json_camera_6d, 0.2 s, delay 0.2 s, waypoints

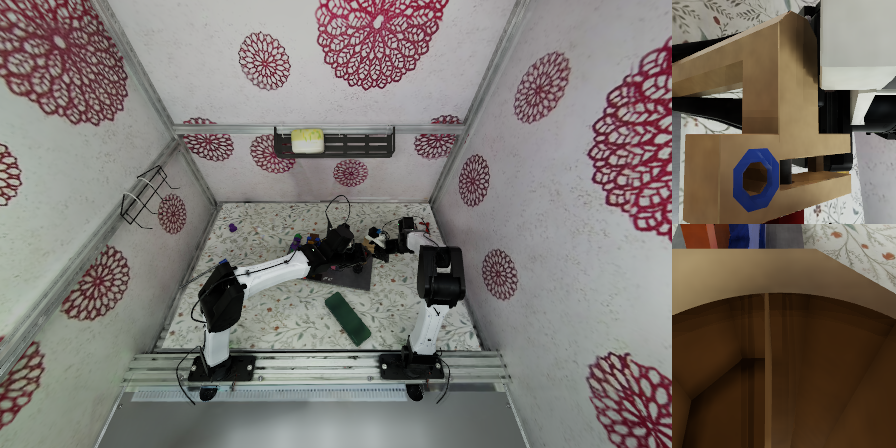R 120 106 930, -85 18 49, 20 -76 62, 20. L 102 114 824, 71 9 69, 67 -36 -65, 35. Camera 887, 0 -64 -77
{"right": {"position": [0.120, 0.106, 0.930], "rotation": [-0.483, -0.630, -0.607, 0.201, -0.755, 0.624], "gripper": 0.020}, "left": {"position": [0.102, 0.114, 0.824], "rotation": [-0.187, -0.930, 0.317, 0.674, -0.356, -0.648], "gripper": 0.035}}

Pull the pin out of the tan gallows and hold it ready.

{"right": {"position": [0.119, 0.106, 0.931], "rotation": [-0.484, -0.628, -0.609, 0.199, -0.757, 0.622], "gripper": 0.000}, "left": {"position": [0.102, 0.113, 0.825], "rotation": [-0.192, -0.933, 0.306, 0.677, -0.351, -0.647], "gripper": 0.034}}
